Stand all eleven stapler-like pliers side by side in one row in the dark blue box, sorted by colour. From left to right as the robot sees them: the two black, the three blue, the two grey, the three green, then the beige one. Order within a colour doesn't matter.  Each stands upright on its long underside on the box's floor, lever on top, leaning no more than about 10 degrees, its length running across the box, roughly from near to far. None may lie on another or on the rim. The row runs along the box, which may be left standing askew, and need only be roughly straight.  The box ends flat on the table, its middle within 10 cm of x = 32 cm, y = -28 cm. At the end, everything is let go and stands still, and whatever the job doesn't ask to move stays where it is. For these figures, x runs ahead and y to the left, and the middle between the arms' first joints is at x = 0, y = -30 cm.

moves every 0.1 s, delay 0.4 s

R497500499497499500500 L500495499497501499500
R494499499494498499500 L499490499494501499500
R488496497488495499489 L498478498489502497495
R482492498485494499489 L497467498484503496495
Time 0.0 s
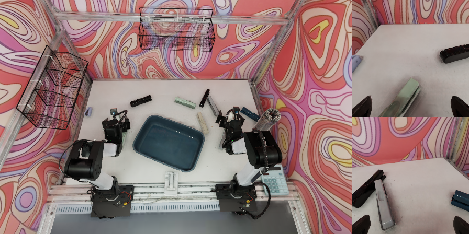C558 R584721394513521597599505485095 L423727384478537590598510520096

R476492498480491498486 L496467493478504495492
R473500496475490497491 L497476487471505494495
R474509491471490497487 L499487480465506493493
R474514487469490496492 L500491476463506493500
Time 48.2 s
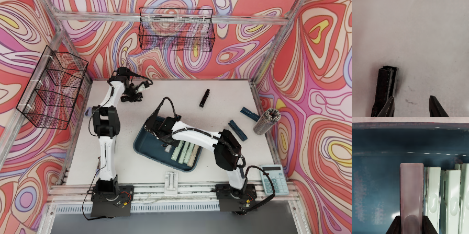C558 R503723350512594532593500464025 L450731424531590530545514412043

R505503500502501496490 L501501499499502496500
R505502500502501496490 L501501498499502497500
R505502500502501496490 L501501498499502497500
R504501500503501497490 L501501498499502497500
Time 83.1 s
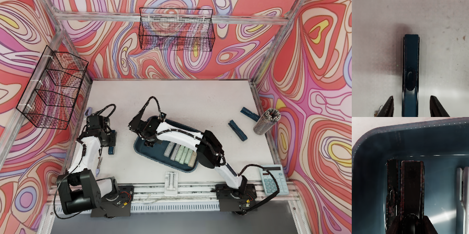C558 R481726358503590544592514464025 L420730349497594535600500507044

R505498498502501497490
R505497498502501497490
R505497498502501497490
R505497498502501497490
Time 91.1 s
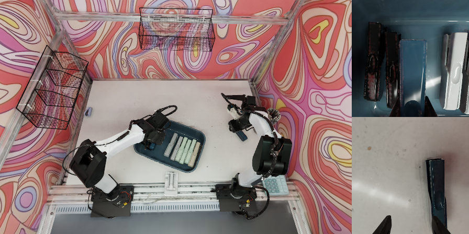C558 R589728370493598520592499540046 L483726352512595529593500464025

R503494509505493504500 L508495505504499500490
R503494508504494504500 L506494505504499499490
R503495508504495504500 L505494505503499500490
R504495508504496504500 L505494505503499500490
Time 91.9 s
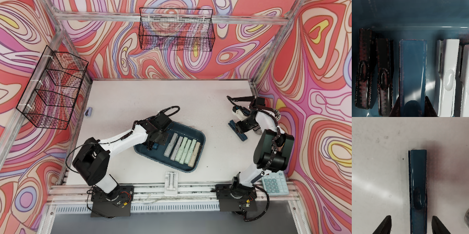C558 R599731371491598518588500548046 L487728353513594531593499463025

R495493507504498504500 L504495503
R495493507504498504500 L504495503
R495493507504498504500 L504495503
R495493507504498504500 L503495503
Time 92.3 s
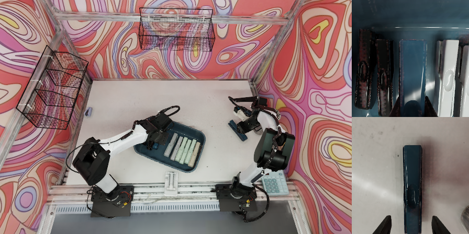C558 R601732371491598517587500549046 L487727353513594531593499463025

R495493506504498504500 L501497503
R495492506504498504500 L500499502
R496493505503498504500
R497494505503499503500
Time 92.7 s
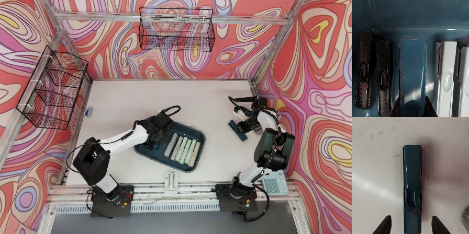C558 R601732371491598517587500549046 L488727354513594532593500463025

R497495504503499503500
R497496502502499503500
R497496502502499503500
R497496502502499503500
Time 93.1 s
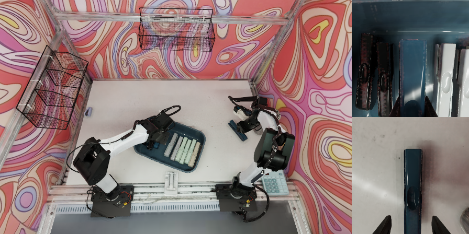C558 R600731372490598518587500550046 L488726354512594533593501464025

R497496502502499503500
R497496502502499503500
R498496502
R498497502
R499497501
R499498501
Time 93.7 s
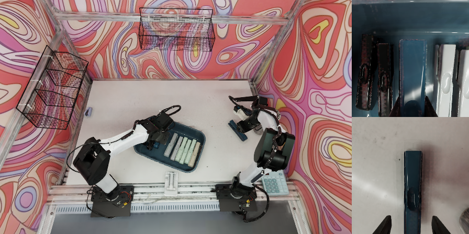C558 R600731372489598519587500550046 L488726354512593533593501464025

R499498500
R500498500
R500498500
R500498500
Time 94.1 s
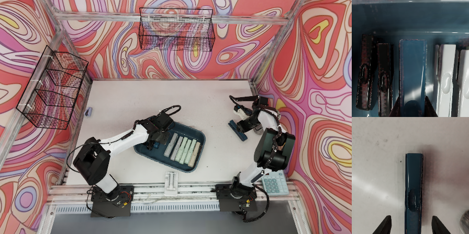C558 R600731373487597520586501551046 L488726354512593533593501464025

R500498500
R500498500
R500498500
R500498500
hold
L499506500
L498512500
L497519501
L495526500
L494533499
L496535500
L498531500
L499526502
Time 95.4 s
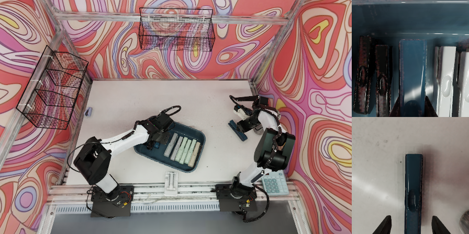C558 R600731373487597520586501551046 L488728355513593534593500464025

L496518503
L493514504
L488510504
L485508505
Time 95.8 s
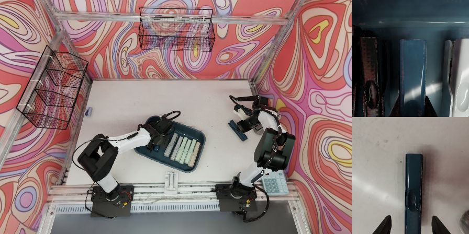C558 R600731373487597520586501551046 L487738354511594532593501464025

L483507504
L483506503
R500508502 L487508500
R500517504500501500500 L491509499
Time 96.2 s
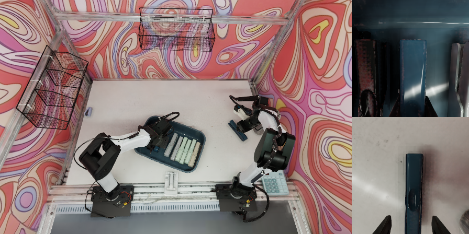C558 R600731373487597520586501551046 L486741356512593534593501465025

R499527505 L495507497
R499539505499502500500 L496505497
R498543502497502501500 L496504497499502499514
R499541502498503501500 L495505497499502499508
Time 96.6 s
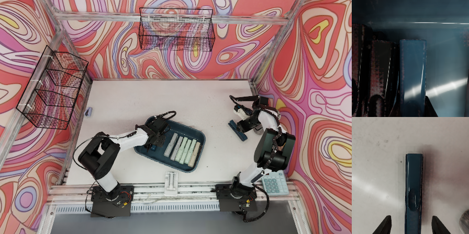C558 R600730373487597520586501551046 L482743357511593534594502465025

R499529503 L495505496498501499506
R499520502 L493505495
R498515501499501500464 L493505495
R497515498497501500464 L493505495
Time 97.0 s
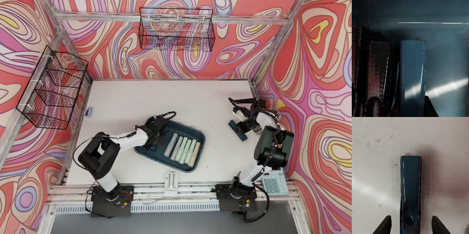C558 R600737374487597521586501550046 L483743358512593535593501464031

R497515496497501501481 L493505495
R497515496496501501486 L493505495
R497515496496501501486 L493505495
R497515496496501501486 L493504496
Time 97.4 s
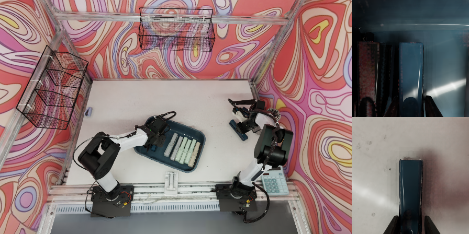C558 R601740376488596523587499549026 L483743358513593535593501464033

R497515496496501501490 L493495497
R497515496496501501490 L494485498
R496505496497501501490 L495471498
R496496496497501501490 L497459500
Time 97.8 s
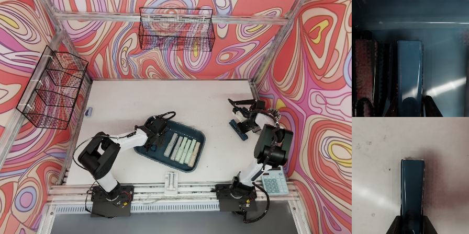C558 R601740376488596523587499549024 L483744357514593534593499463033

R481481493497505501490 L495446502502498501500
R467466490497509501490 L490440501502495501500
R453453488498514500490 L480437498501492501500
R450444489500518498490 L474435496500488502500
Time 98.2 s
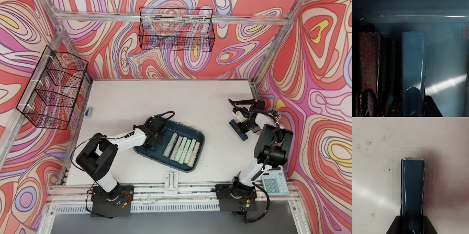C558 R601740376488596523587499549024 L481741356513594532593499464033

R449446488500522498490 L470435495500486502505
R450452485499525498490 L469435493499485502505
R457465483498525499490 L467448492499486503506
R464473484498524498490 L465460491498487503500
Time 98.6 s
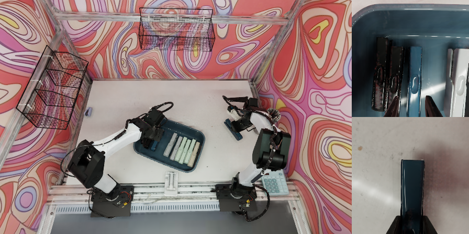C558 R588732373487597521589502545024 L480722358514592536594499467033

R470477487499523498490 L465470490498488503500
R481481492501519497490 L474479492499491502500
R480483494502518498490 L479483494500493501500
R476487494502518497490 L482487496501495501500
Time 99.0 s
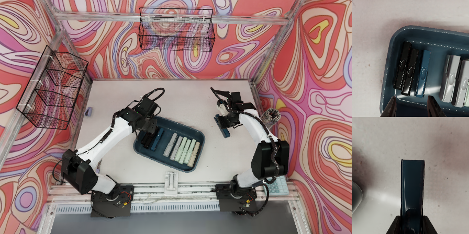C558 R569719370490597522595502532024 L472703359509591540598499480039

R468487494502518497490 L480488498502495500500
R475490497502514498490 L485489499502496500500
R477494497502516497490 L489490499502497500500
R476497496502517497490 L493493498
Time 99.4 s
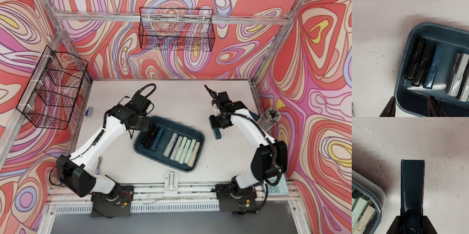C558 R558715366494598521598502517024 L464698357504593538599501488040

R467496496502517496490 L493494499
R474496498503514497490 L494494499
R476495499503515497490 L487494498502498500505
R476495498503516497490 L481495497502497500505
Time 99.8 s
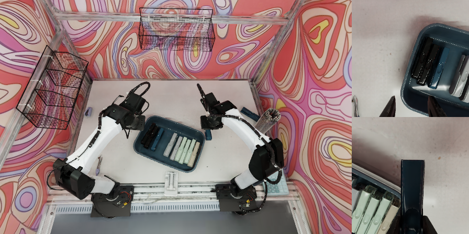C558 R547713364496598522600502507024 L460697357502592538600500493040

R469495498503517497490 L474497497502496499500
R475496498503514497490 L481497497
R476498497503514496490 L480499498501499499500
R476498497503515496490 L477501499502500499500
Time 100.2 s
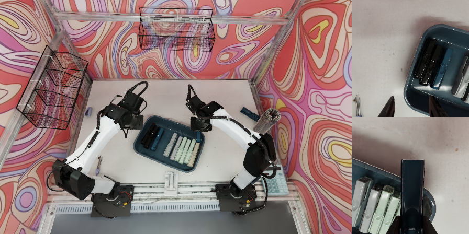C558 R535713361499598521600502497024 L457696357501592539600501495043

R469499498504516496490 L470503499502499499500
R477500497503513496490 L478500500
R478504497503512496490 L487497502503502499500
R478506498503512496490 L493497503503503499500
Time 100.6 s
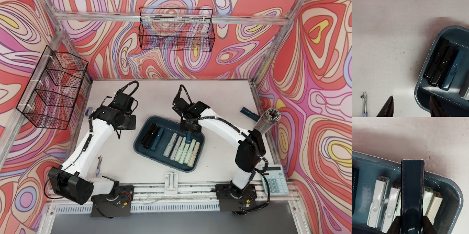C558 R523713359501598521599502486024 L448697356499592539600501501044

R471509498504512496490 L491499502502502499500
R478508498504509496490 L493498502502502499500
R481510498504508496490 L498497502503502499500
R486510500504508496490 L502496502503503499500
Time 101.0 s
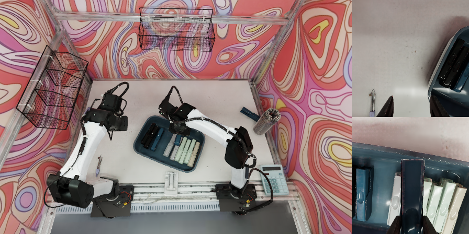C558 R512715356503598520597501477024 L439698356497592539600501504044

R485510502504507496490 L503496502503502499500
R487511501504506496490 L503496502503502499500
R490509501504504496490 L503496502502501499500
R496504502504504496490 L503496502
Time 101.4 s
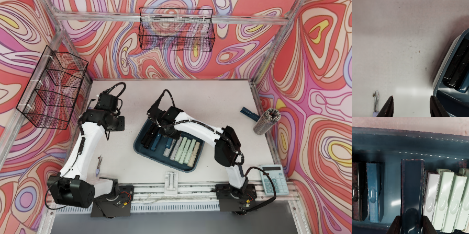C558 R501719354505598520595501470024 L436699356497592538600501504044

R497503504505503496490 L503496502
R499502504505502496490 L503496502
R499504504504502495490 L503496502
R498504504504502496490 L503496502
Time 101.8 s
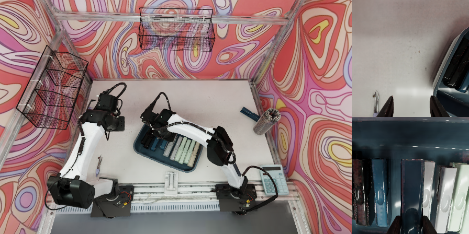C558 R495723353506598519594501466024 L437699356498592539600501503044

R498505504504502496490 L502496502
R499504503504501496490 L502496501
R500502504504501496490 L501496501
R501500505505500496490 L501496501
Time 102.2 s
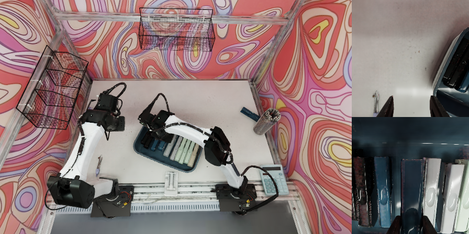C558 R493725353506598519593501464024 L437699356498592539600501503044

R503499505505501496490 L501497501
R504499505504500496490 L501497501
R504499505504500496490 L501497501
R505499505504500496490 L501497501
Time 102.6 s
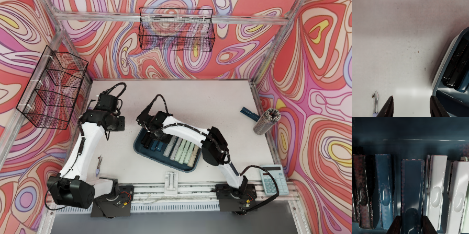C558 R491726352507598519593501463024 L437699356498592539600501503044

R505499505504500496490 L500497501
R505499505504500496490 L500497501
R505499505504500496490 L500497501
R505499505504500496490 L501497501
R504499504504500496490 L500498501
R503499503503500497490 L500497501
R502500502 L500498501
